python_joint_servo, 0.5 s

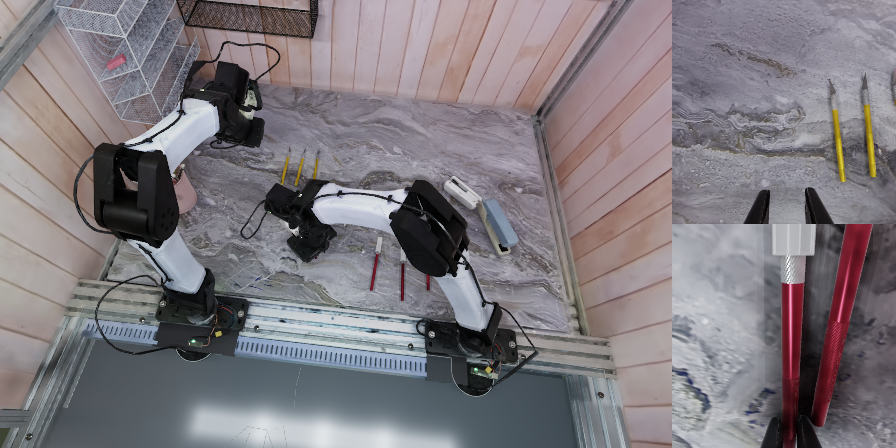R joints 67 126 94 -57 0 18, 168 76 14, 0 1 -100, 75 -66 -1, 7. L joints -7 95 74 -41 -1 0, 405 260 142, 48 -4 -88, -11 -99 -1, 20. Camera -192 -1 850, 47 3 -88, 11 -99 2
right.servo_j([1.163, 2.191, 1.640, -1.001, 0.003, 0.310])
right.gripper.move(0.007)
left.servo_j([-0.121, 1.657, 1.299, -0.720, -0.010, 0.001])
left.gripper.move(0.020)

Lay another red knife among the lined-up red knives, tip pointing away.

right.servo_j([1.150, 2.052, 1.630, -1.135, 0.002, 0.381])
right.gripper.move(0.000)
left.gripper.move(0.021)
